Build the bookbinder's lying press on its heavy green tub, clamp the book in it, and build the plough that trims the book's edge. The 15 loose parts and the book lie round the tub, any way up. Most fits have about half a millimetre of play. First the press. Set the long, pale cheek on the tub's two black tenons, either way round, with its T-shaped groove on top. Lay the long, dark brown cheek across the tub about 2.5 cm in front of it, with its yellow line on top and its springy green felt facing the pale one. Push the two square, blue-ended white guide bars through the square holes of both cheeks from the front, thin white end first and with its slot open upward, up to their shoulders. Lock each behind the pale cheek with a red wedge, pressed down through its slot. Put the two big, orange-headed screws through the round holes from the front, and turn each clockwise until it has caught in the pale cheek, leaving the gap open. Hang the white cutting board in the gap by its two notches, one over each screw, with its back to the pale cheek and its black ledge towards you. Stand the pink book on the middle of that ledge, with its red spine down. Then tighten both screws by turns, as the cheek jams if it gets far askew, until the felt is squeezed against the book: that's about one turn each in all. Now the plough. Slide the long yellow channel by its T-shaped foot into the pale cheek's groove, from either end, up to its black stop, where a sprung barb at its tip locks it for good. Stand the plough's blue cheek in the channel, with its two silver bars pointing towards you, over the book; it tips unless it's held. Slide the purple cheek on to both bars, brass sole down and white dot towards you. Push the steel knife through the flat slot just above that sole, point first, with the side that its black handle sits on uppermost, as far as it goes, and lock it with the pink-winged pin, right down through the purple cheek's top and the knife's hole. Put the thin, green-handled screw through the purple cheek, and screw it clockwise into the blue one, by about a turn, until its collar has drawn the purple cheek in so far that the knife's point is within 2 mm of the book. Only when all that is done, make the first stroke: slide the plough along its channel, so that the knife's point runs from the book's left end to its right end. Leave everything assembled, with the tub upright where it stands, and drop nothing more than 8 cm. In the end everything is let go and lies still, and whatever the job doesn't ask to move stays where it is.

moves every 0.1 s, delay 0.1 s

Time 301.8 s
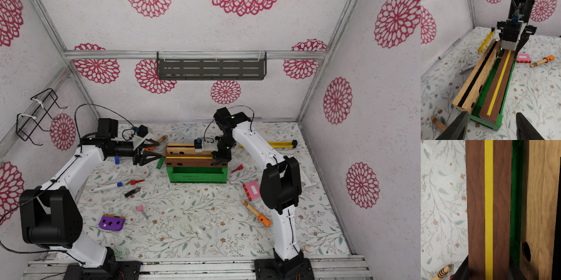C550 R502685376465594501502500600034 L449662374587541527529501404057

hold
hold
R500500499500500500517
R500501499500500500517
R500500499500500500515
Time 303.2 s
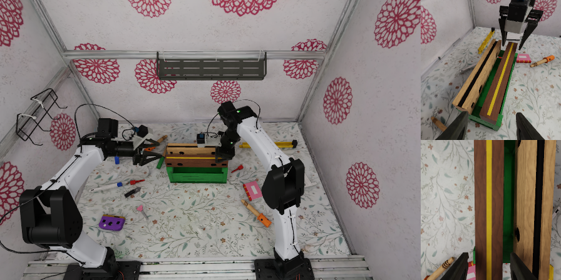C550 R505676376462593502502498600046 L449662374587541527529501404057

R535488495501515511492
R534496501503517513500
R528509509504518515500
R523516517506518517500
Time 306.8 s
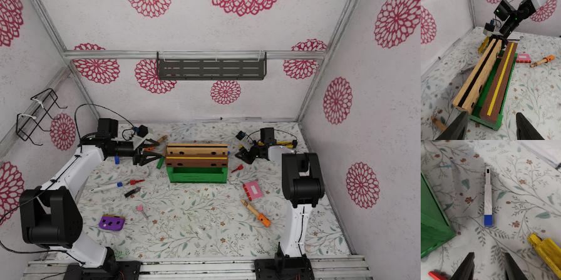C550 R530709404438564545559500581035 L449662374587541527529501404057

hold
hold
hold
hold
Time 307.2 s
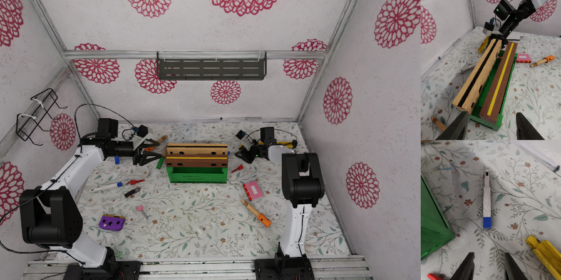C550 R530708405438564545559500581035 L449662374587541527529501404057

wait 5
R499502502
R496503505501501500500
R489510509
R484514511501500500500
R488511510
R491510511
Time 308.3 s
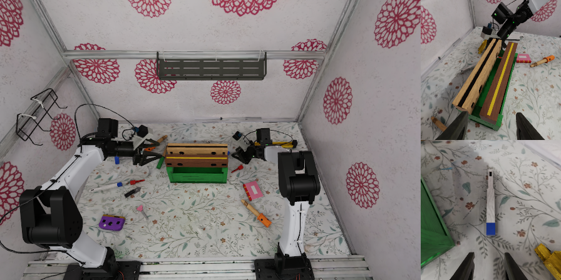C550 R525712406436564543557501582035 L449662374587541527529501404057

R494507513502503499500
R495506514502503499500
R495507512501502498500
R496507510501502498500
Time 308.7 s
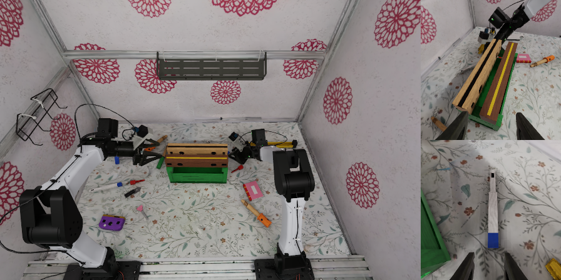C550 R522715408435563543557502582035 L449662374587541527529501404057

R497505509502502498500
R499504507501502498500
R500505507501502498500
R500505508501503498500
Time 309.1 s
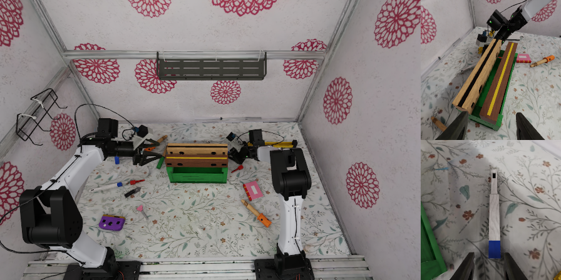C550 R520717409435563542556502583035 L449662374587541527529501404057

R500505507501503498500
R500504506501502498500
R500503506
R502501507502502498500
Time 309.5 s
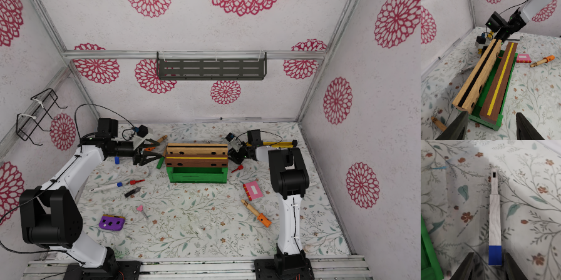C550 R518719410435564542556502583035 L449662374587541527529501404057

R502501505502502498500
R503500505501502498500
R503500504501502498500
R503501504501502498500
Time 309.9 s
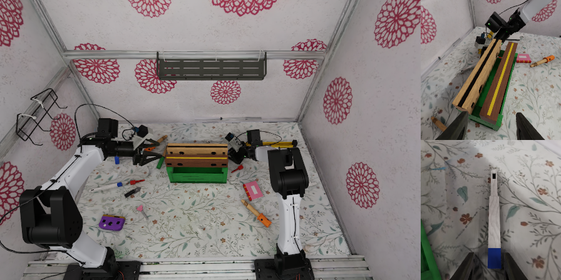C550 R518719410435563543556502583035 L449662374587541527529501404057

R504502503
R503502503
R502501502
R501500502
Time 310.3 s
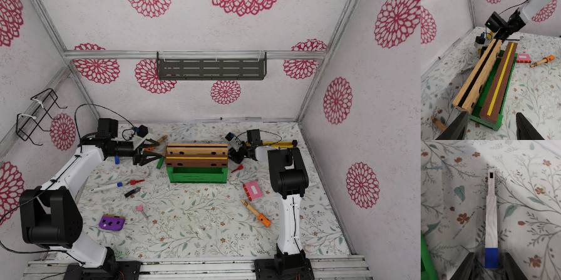C550 R519719411437564543557501582035 L449662374587541527529501404057

hold
hold
hold
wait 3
R500500500500500501466
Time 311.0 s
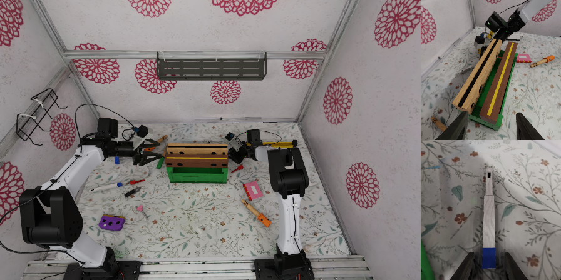C550 R519719411437564544558500582035 L449662374587541527529501404057

R500500500500500501466
R500500499500500501486
R500500499500500500489
R500500499500500500489
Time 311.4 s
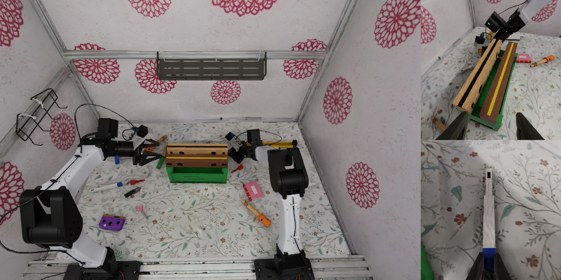C550 R519719412437564545558500582013 L449662374587541527529501404057

R500500499500500500489
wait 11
R502489496498500500490 L497499499505500503506
R503477494496501500490 L495499499511501507506
R510466496496504500490 L498496494517503509500
R518455500497507499490 L501493488522504510500
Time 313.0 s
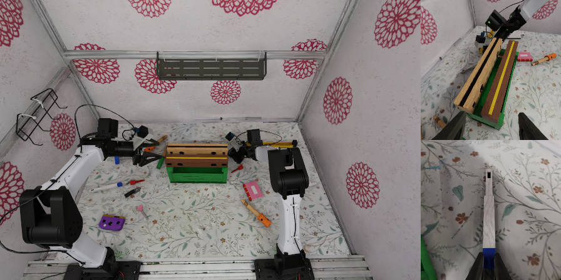C550 R519718410438565543558502581013 L449663374586543528528505404063

R522445506501510499490 L502491486524505509500
R525440508503512499490 L503490489524505509500
R528439509504513499490 L503492494523504509500
R530443505503514499490 L503497496522503509500
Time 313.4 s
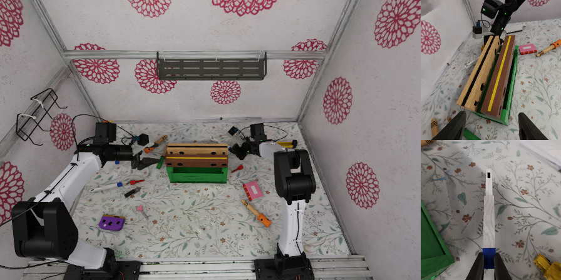C550 R523707410441566546564503577013 L449662370584544532523525406063

R532446501502515499490 L504499497523503508500
R532451498501515499490 L504499498522503508500
R533452496502516499490 L504498500522503507500
R534454494502517499490 L505497502523502507500
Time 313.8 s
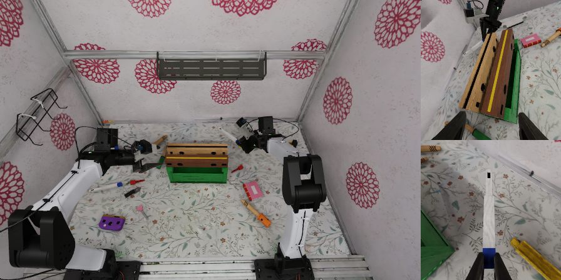C550 R531693410448566554573502568013 L450664368582545536517541410063

R534456493502517500490 L506498502523502507500
R535457490502518500490 L507498503523502507500
R535458489502518500490 L507497505524502506500
R536458488503518500490 L506498505524501506500
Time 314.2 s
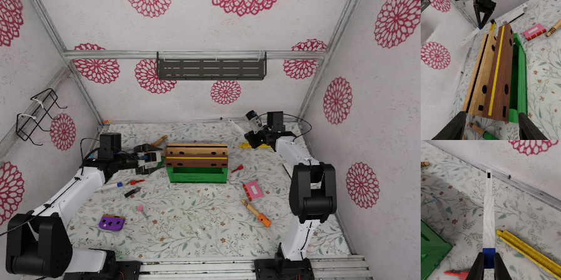C550 R540681408457564563583501556013 L453667368580543541511556418063

R527468491502514500490 L504495505519500505500
R527468490503514500490 L505493505520500504500
R529468488503515501490 L506493505521500504500
R534463485504517501490 L508497503522501504500
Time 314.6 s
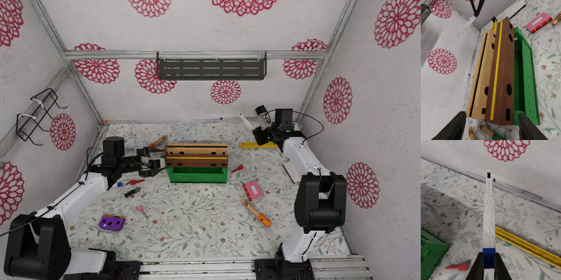C550 R547672406465562570589500545013 L454670368579541546507568427063

R528466488504514501490 L506494504518500503500
R526463486506515501490 L506495506519500503500
R524463484506516502490 L507498506520500503500
R527460480506518502490 L509504505521500504500
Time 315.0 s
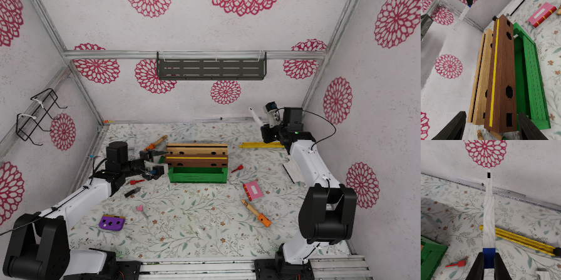C550 R553664402473559576595501533013 L457672368579537549504577436063

R523451480510518503490 L510504505522499504500
R517449479512518504490 L510502506524499503500
R511451479512516504490 L509501506524498502500
R505450482514515506490 L509499506524498502500
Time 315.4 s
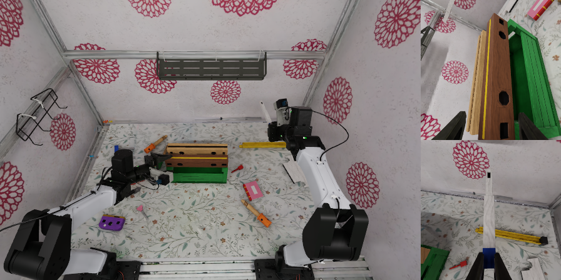C550 R558651396483552584598502518013 L460677367578532553499586449063

R498450483515513507490 L510497505525498501500
R493449483516513508490 L510496505525498501500
R498459488513511506490 L506493505520498500500
R493461489514509507490 L506492504521497499500
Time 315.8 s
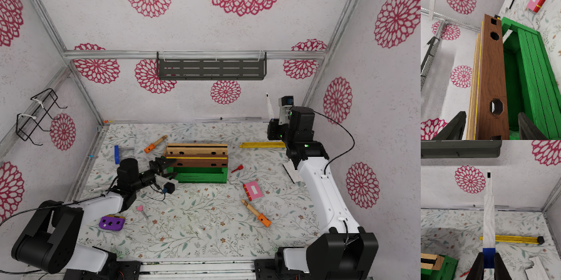C550 R555640390488542590599508509013 L464682367578526557496593464063

R488463488515508509490 L507491503522497499500
R479460485516506511490 L510498499523497499500
R487462488515506509490 L506494501519497499500
R487460489515505510490 L508491503519496498500
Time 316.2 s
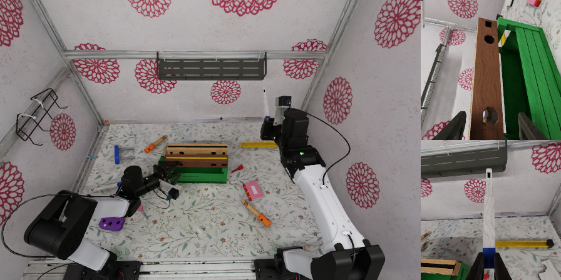C550 R548633386488533594599515508013 L467685366578518560495597477063

R483462488515504511490 L510489505520496496500
R474463486515502513490 L515496503520496496500
R483467488513502511490 L509496502516496497500
R485466488513503512490 L509486505514497496500
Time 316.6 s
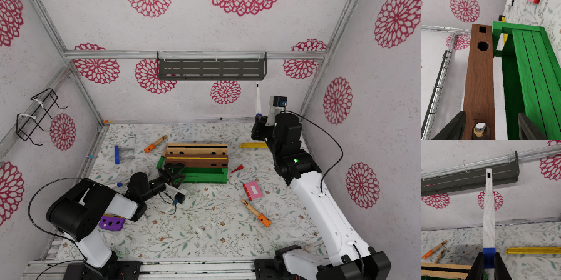C550 R538627383483523596597524511013 L472689366578511561495599488063

R482466486512502513490 L510478509512498494500
R474465483513500514490 L515482511510499495500
R483469486511500511490 L512486509507499496500
R486469485511500512490 L506488506506498496500
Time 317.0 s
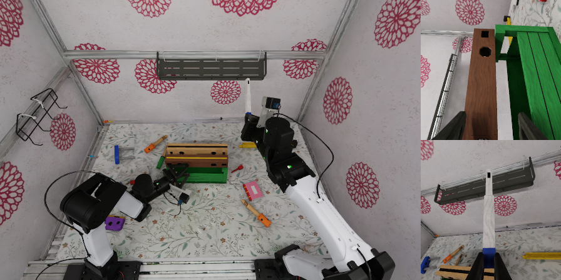C550 R528622379477514596593533517013 L476688368579505561497600496063

R483470483511500513490 L501489504504498497500
R475469479511498515490 L500491504504498497500
R482472483509499512490 L500491504503498497500
R487471483509499514490 L500491504503498497500
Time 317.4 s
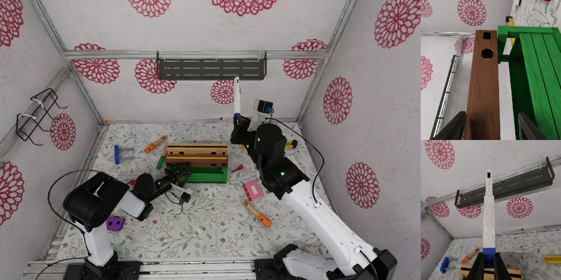C550 R518618374470506595588541525013 L477687368579503561498600498063

R485472481508498515490 L500492503503498498500
R478471476508497517490 L500494502
R485474481508498513490 L500497501
R488476480506498514490
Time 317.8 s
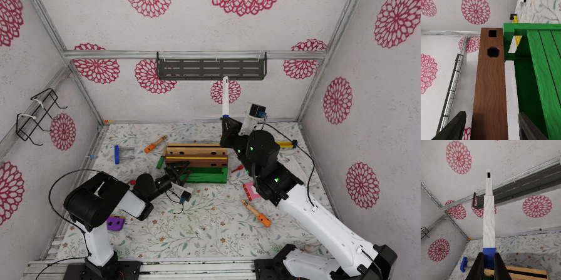C550 R508614368463499593581549533013 L477685369578500563499600501063

R487478478505498515490
R481477472504496517490
R488479478504497514490
R491483479502498514490
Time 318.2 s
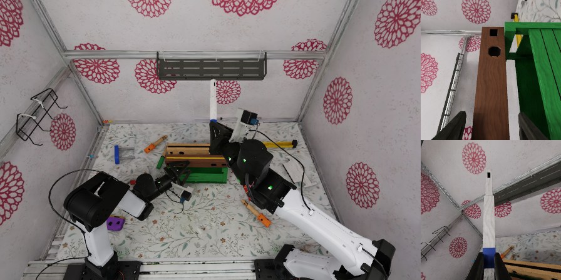C550 R499612360455494589572557540013 L477685369578500563500600501063

R489487477500497514490
R483490470499495515490
R489489477500497512490
R492494480498499511490
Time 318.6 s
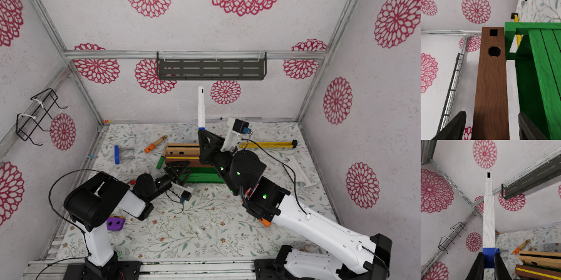C550 R491613352449492585563564544013 L477685369578500563500600501063

R491498480496499510490
R486505475494497510490
R489504480494498508490
R492511484493499505490
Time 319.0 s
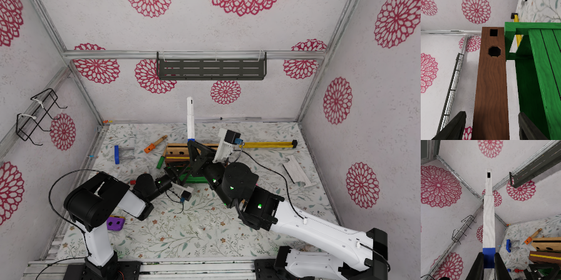C550 R484615344443493582555571544013 L477685369578500563500600501063

R492516485492500502490
R487526481490499499490
R490524486491500498490
R493529487491501496490
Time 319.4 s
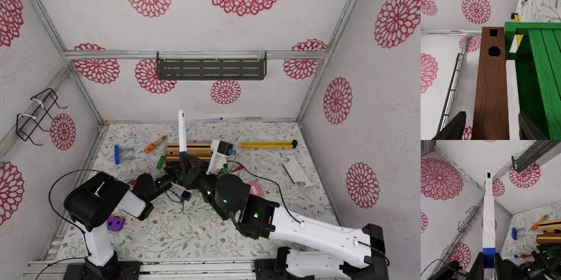C550 R478621337439498579551575541013 L477685369578500563500600501063

R496533488491502495490
R495538484490502493490
R497531488492502494490
R501533491492504492490
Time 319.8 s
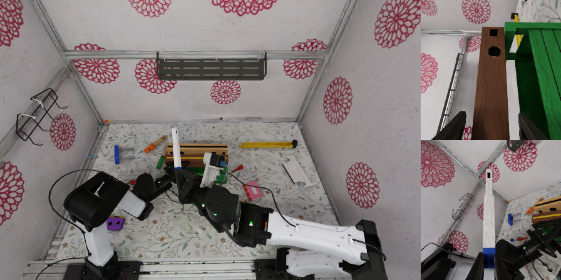C550 R474631330436509576554576536013 L477685369578500563500600501063

R505537493493505490490
R506543492492505487490
R507532496494505490490
R511532499495506488490
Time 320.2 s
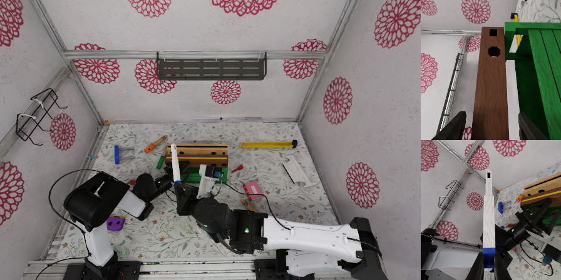C550 R473643326437522575561573530013 L477685369578500563500600501063

R516535500495507486490
R517538500495507485490
R521542501496508482490
R525543502496508480490
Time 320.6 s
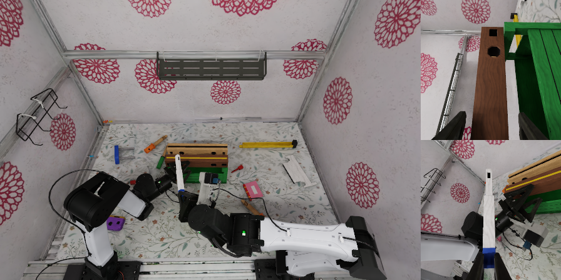C550 R476653324443535574571567523013 L477685369578500563500600501063

R525535502497508482490
R529534503498508481490
R532535504499509479490
R530530505500508481490
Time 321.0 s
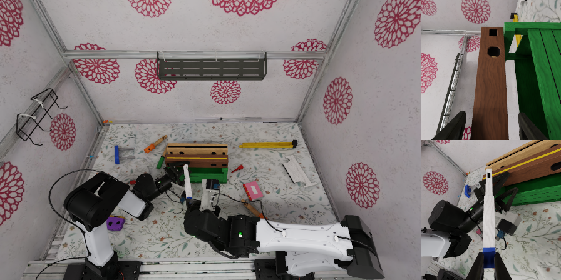C550 R481665324453548574582555517013 L477685369578500563500600501063

R534529507500509479490
R539527508500510478490
R538522509501510480490
R541523509502509478490
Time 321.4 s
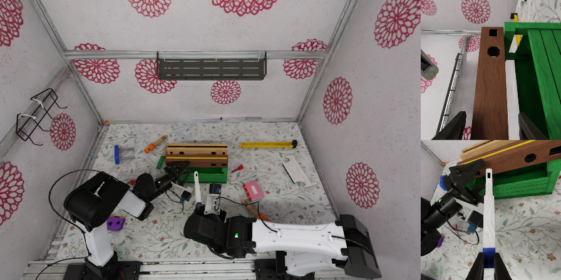C550 R489675323466559573591539511013 L477685369578500563500600501063

R546523510502509476490
R540517510503507479490
R541515511503506478490
R539513513503505478490
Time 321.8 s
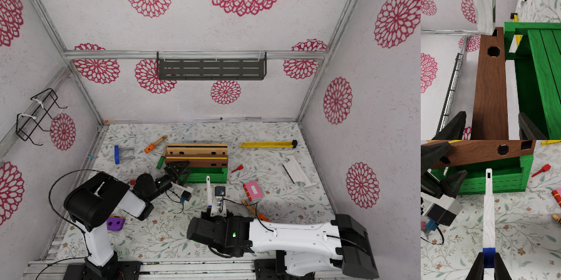C550 R498683324480565573597522506013 L477685369578500563500600501063

R535510513503505479490
R531508515503503481490
R527505516503502484490
R525503516502502486490
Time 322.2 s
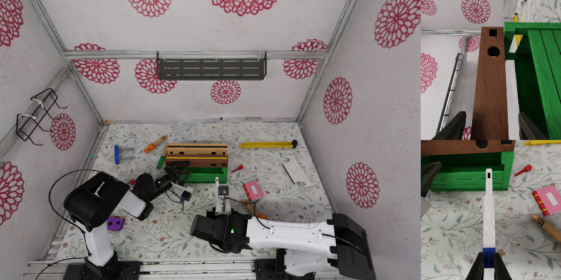C550 R506688327493569572600508502013 L477685369578500563500600501063

R518500512502501489490
R512496511503501493490
R509494510504501495490
R507492511505501496490
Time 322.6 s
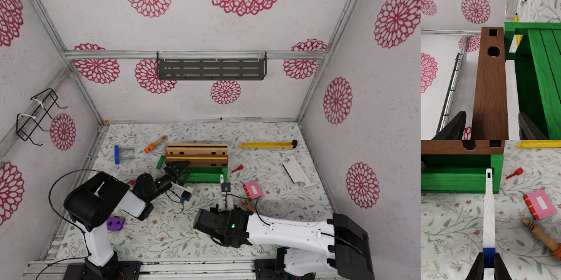C550 R509689330498569572600502501013 L477685369578500563500600501063

R505491512505501497490
R505490513505501498490
R505489514506502498490
R505489511505501498490
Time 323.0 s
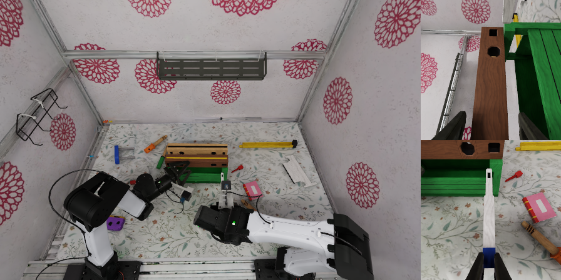C550 R509688332498568573600503500013 L477685369578500563500600501063

R504490508505501497490
R505491507505501497490
R505491506505501497490
R505491506505501497490
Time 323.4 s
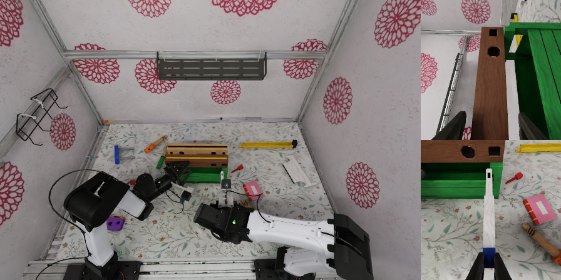C550 R509688333498568573600503500013 L477685369578500563500600501063

R506491506504501497490
R505492506504501497490
R504493505503502498490
R503494503
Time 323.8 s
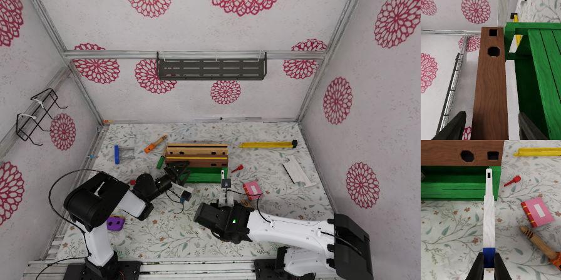C550 R510687334499566575600501500013 L477685369578500563500600501063

R501495502
R500496501
R499498500
hold
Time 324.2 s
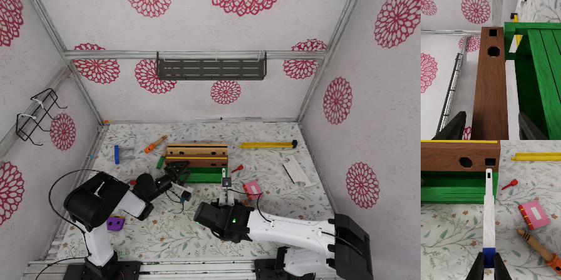C550 R511686334501565576600500499013 L477685369578500563500600501063

hold
hold
L502504502497500500500
L504509505495499501500
L511507509495500500500
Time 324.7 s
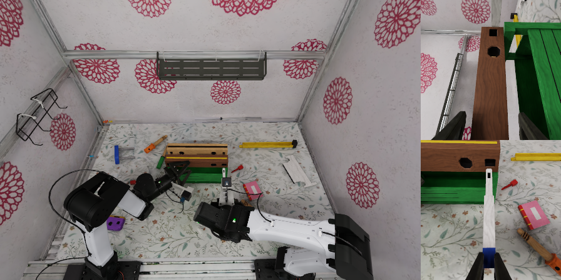C550 R511685334501565576600500499013 L477685369578500563500600500063

L514506512496500500500
L511508511496499500500
L509514510495499501500
L508516509495499501500
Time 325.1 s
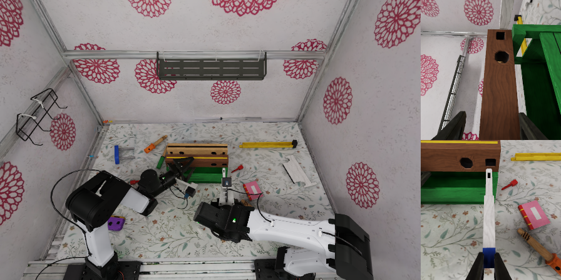C550 R511685334501565576600500499013 L481682372579499562501600501063

L508514509495499501500
L507514508496499501500
L506515507496499502500
L505515506496499502500
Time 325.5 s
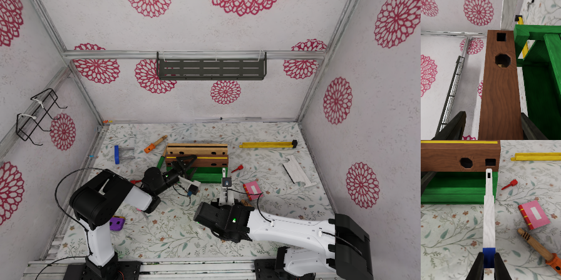C550 R511685334501565576600500498013 L484682374579498562502600500063

L504511506498499501500
L503508505500498501500
L502508505
L500508503
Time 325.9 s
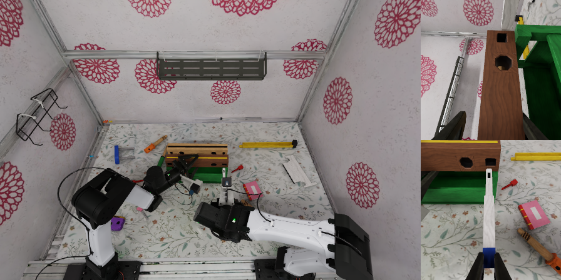C550 R511686334501565576600500498013 L485682375579499562502600500063

L500508503
L500508503
L500508503
L499509503
L499507502
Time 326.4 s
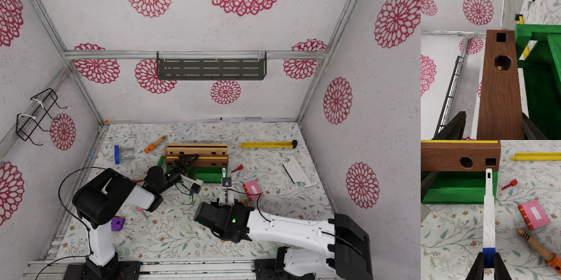C550 R511686334501565576600500498013 L486683376578499562501600500063

L499505501
hold
hold
hold
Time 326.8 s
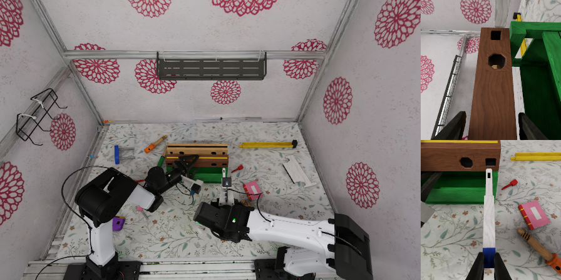C550 R511686334501565576600500498013 L486684376578499563501600500063

hold
hold
L500501500500501500495
L500501500500501500495
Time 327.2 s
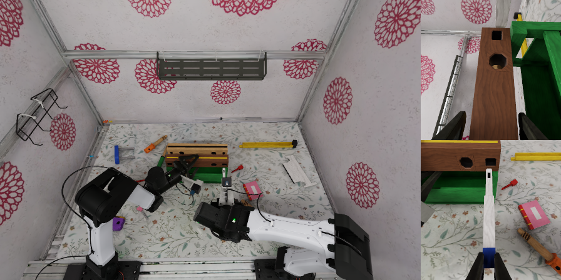C550 R511686334501565576600500498013 L486684376578499563501600501062

L500501500500501500492
L500500500500500500492
L500499500500500500492
L500499500500500500492
